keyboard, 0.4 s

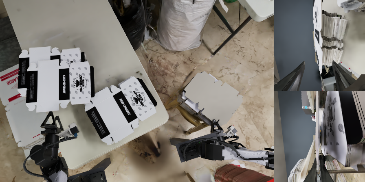R 465 1160 70, -16 5 99, 4 100 -4, 2. L -391 864 76, -10 21 97, -3 98 -21, 69. Camera 1028, -1 97 22, 100 1 0

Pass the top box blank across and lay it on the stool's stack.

R> x2
